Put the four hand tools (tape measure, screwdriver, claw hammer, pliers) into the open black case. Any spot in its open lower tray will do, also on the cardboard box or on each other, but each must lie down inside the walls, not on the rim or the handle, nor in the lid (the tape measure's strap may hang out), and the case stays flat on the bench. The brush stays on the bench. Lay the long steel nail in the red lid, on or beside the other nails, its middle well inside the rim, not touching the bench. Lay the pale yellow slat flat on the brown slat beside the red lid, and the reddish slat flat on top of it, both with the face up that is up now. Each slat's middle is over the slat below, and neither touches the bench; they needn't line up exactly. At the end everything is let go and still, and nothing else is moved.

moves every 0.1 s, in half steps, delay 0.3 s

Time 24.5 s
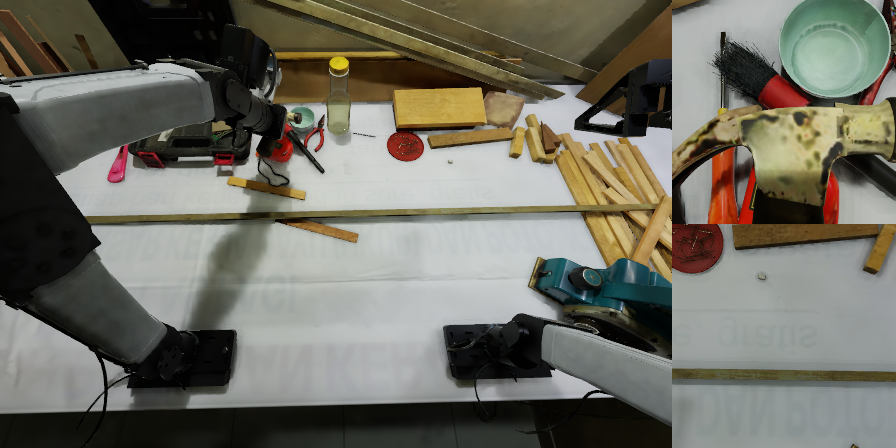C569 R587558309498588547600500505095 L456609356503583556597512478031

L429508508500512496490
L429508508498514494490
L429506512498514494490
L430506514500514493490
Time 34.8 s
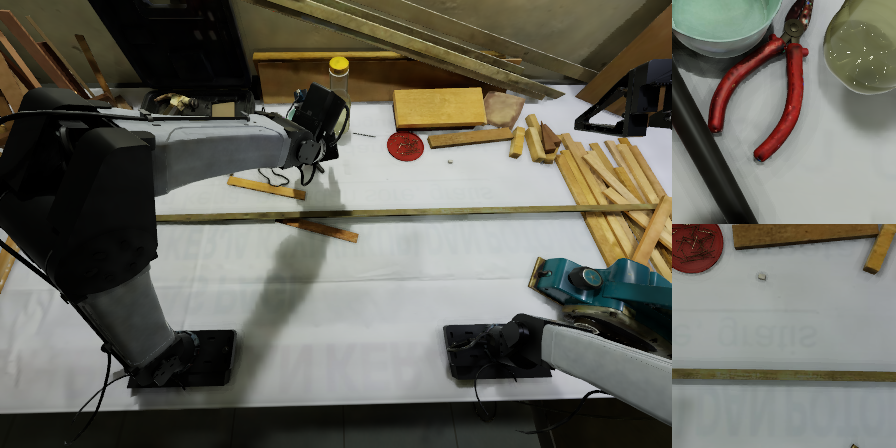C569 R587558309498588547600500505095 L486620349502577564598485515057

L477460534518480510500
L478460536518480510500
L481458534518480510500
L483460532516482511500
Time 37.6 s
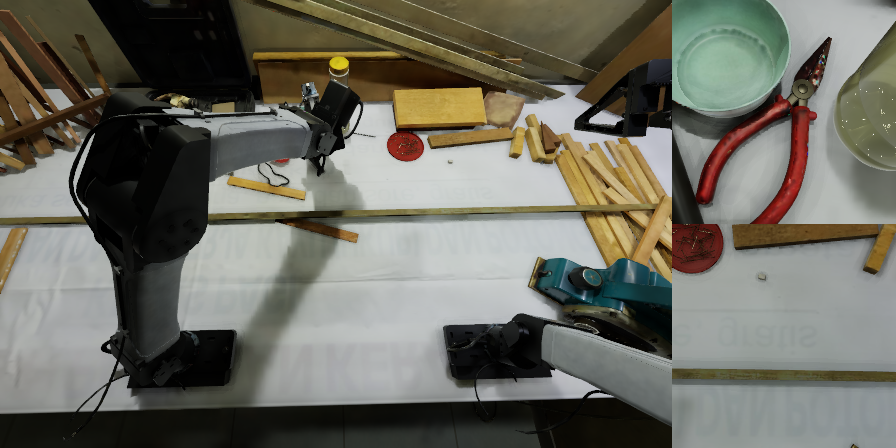C569 R587558309498588547600500505095 L485624361488572568597493525028

L515518531503506493500
L510522527501504494500
L510522522500504496500
L513516520501504494500
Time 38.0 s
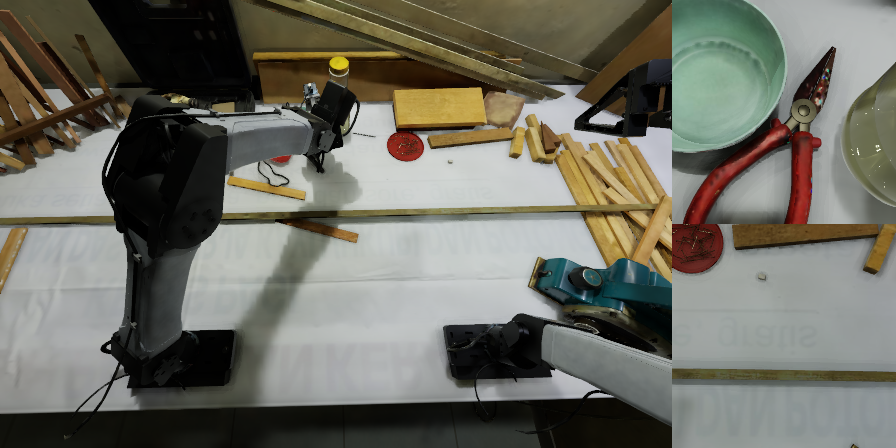C569 R587558309498588547600500505095 L485628366488572568597494522028

L514512517501504494500
L513510516500504493500
L511510514500504493500
L511510514500504493500
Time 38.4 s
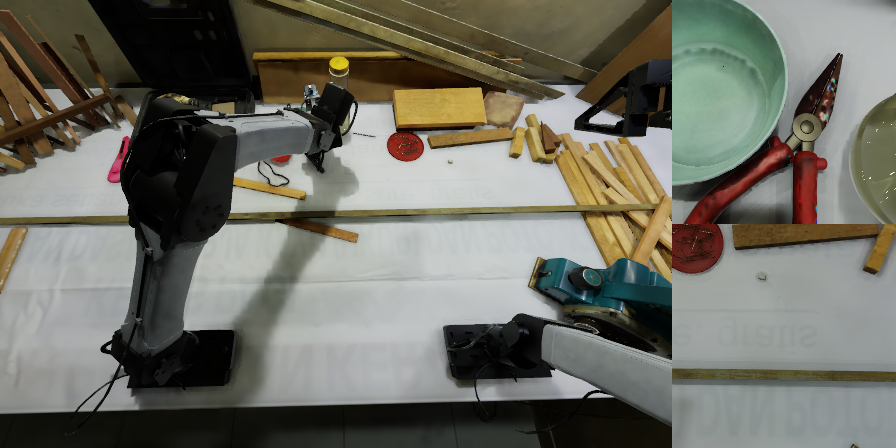C569 R587558309498588547600500505095 L484631368488572568597495522028

L510512512501504494500
L514510510501504494500
L513508509501504494500
L514504507501504494500
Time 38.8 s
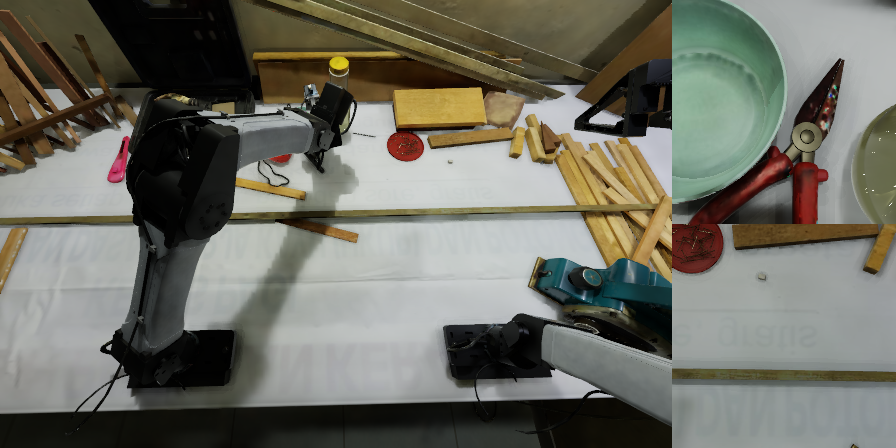C569 R587558309498588547600500505095 L484632370488572568597495522028

L514502507500504493500
L514502507500504493500
L512504507500504493500
L509506503
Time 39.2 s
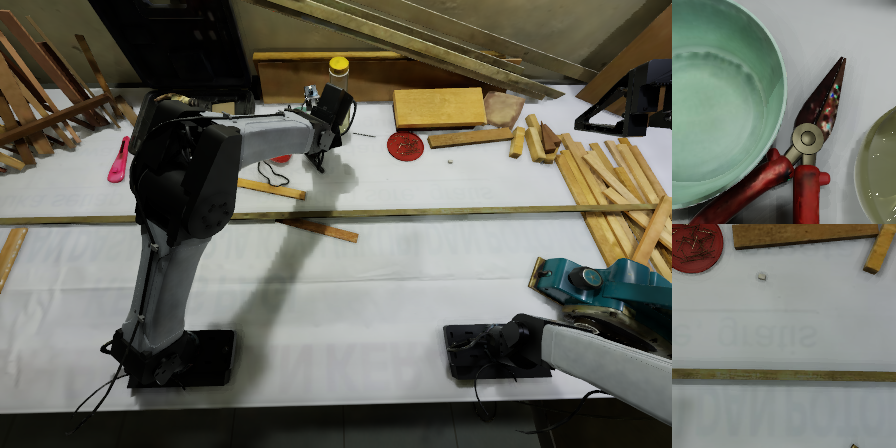C569 R587558309498588547600500505095 L484632370488572568597495522028

L506506501
L503502501
hold
hold
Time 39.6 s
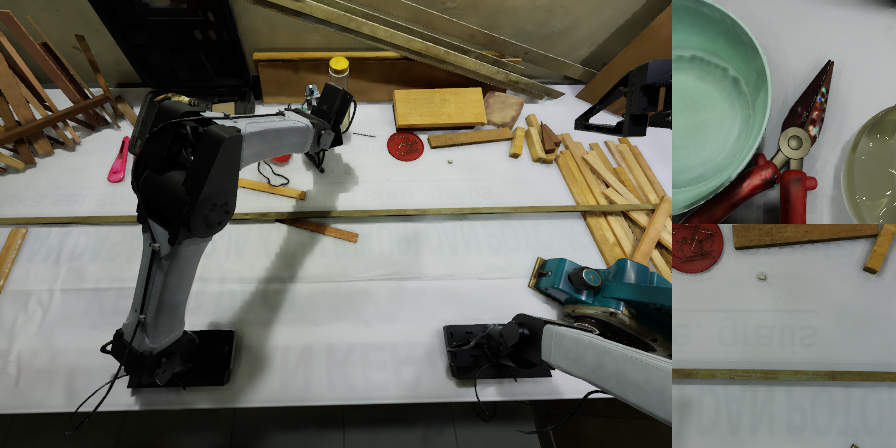C569 R587558309498588547600500505095 L485633371491572568598492521028

hold
hold
L500502500499500503472
L498502501499500503472
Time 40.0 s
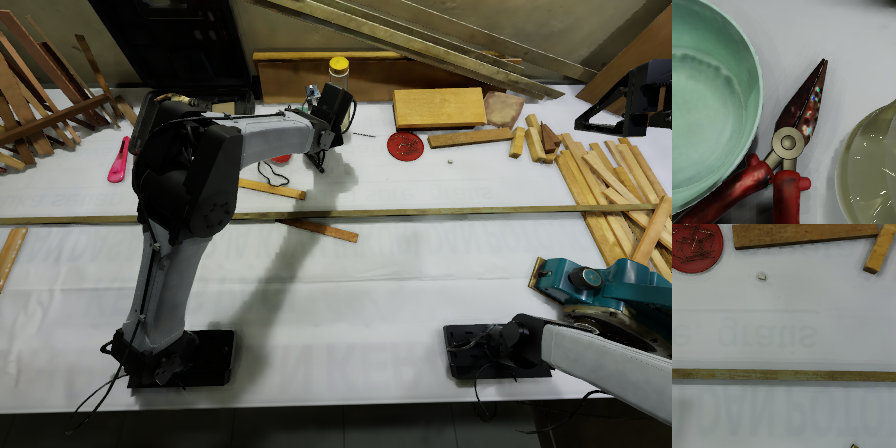C569 R587558309498588547600500505095 L486633371492572569598491520028

L500494504499498503489
L500490504498498501489
L500490504498498501489
L501490502
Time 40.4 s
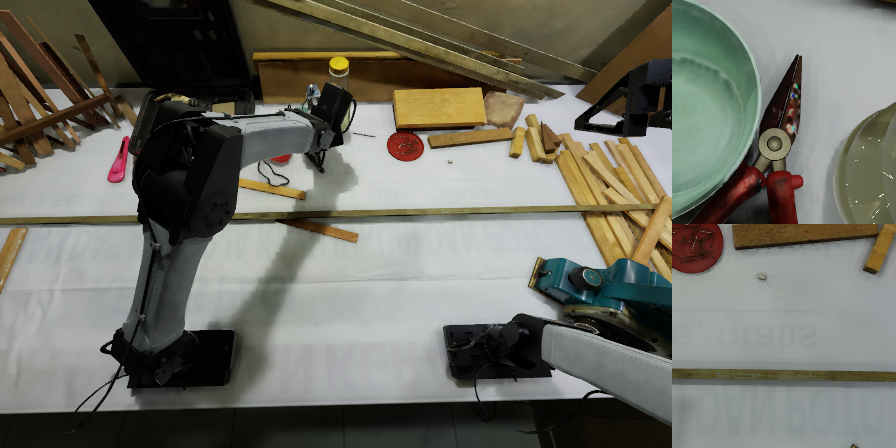C569 R587558309498588547600500505095 L486633371492572569598491520011

L509490496
L519490493
L523490492
L516476492
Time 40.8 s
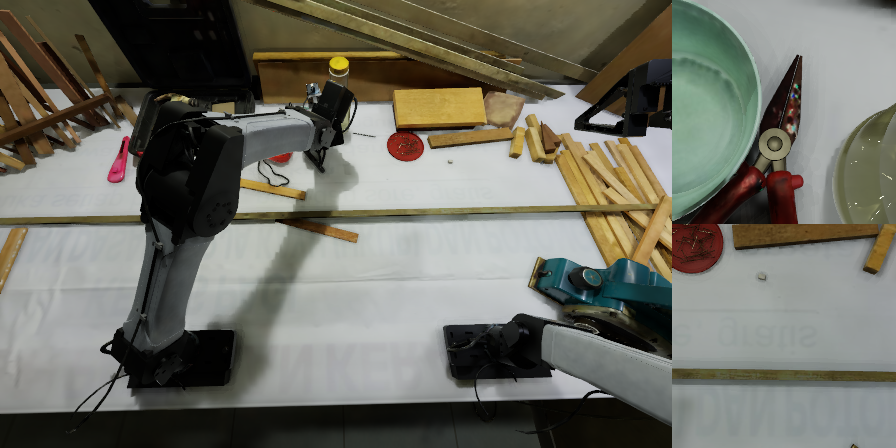C569 R587558309498588547600500505095 L486633372492573568598493520011

L511460491
L507462493
L506462494
L506462494
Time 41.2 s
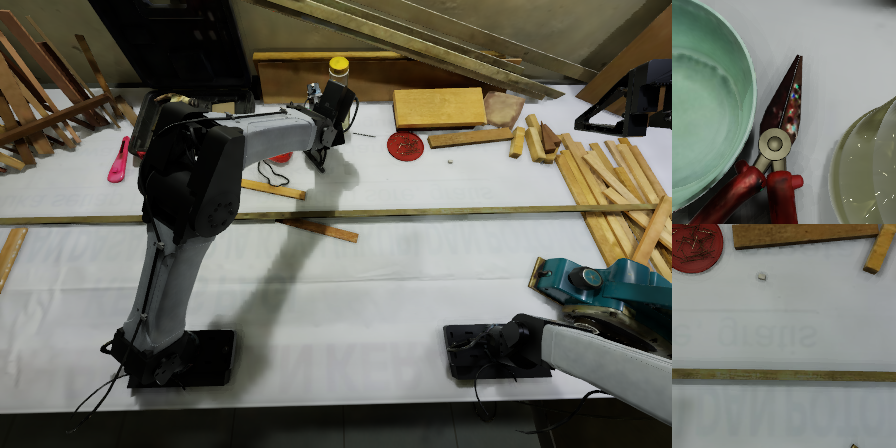C569 R587558309498588547600500505095 L487632371492574567598493520011

L506462494
L507462496
L507462496
L507464496
L504464500506500498490
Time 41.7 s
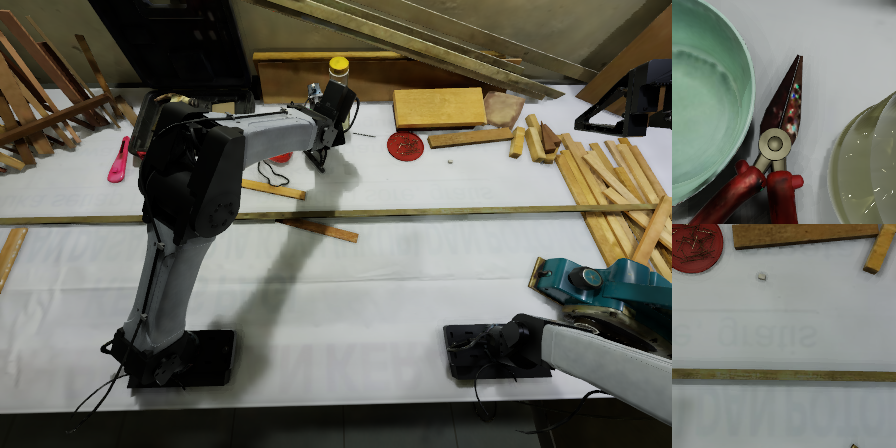C569 R587558309498588547600500505095 L487632371491574567598493521011

L503466505508500497490
L501474509508498497490
L499490506
L498504504
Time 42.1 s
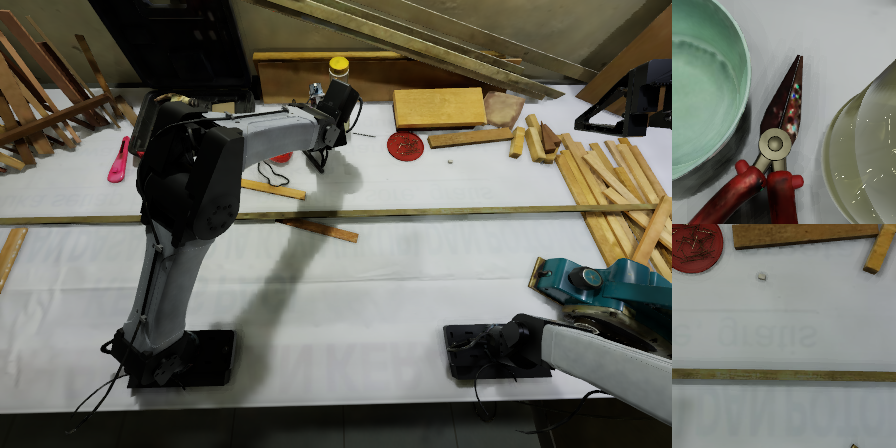C569 R587558309498588547600500505095 L488630369491574566598494521011

L499508503
L499508503
L500510500
L499510498
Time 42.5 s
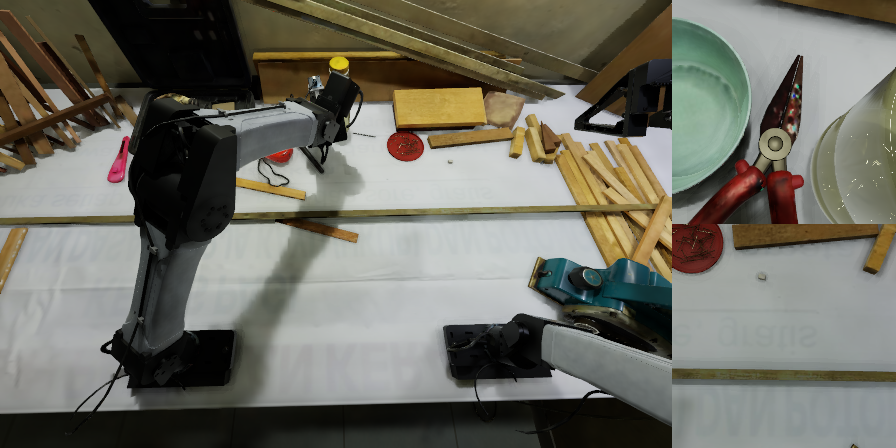C569 R587558309498588547600500505095 L488627370491573568597493521011

L499512498
L499510498
L499510498
L499508498
